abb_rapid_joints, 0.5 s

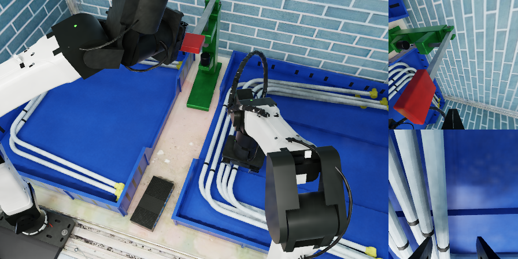R joints 24 105 73 -59 0 27, 294 -173 56, -4 -1 -100, -5 -100 1, 48. L joints -44 101 112 -39 -29 -99, 413 17 390, 89 -20 -41, 38 -18 91, 0. Camera -63 -160 800, 50 17 -85, 29 -96 -1
T_ROB_R: MoveAbsJ [23.8,105.3,72.9,-59.1,-0.3,26.5], vmax, fine, tool0;
T_ROB_R: g_MoveTo 48.3;
T_ROB_L: MoveAbsJ [-44.0,101.1,111.9,-38.6,-29.1,-98.7], vmax, fine, tool0;
T_ROB_L: g_MoveTo 0.0;

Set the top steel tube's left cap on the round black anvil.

T_ROB_R: MoveAbsJ [23.7,106.0,72.0,-56.8,-0.2,26.5], vmax, fine, tool0;
T_ROB_R: g_MoveTo 18.9;
T_ROB_L: g_MoveTo 0.3;
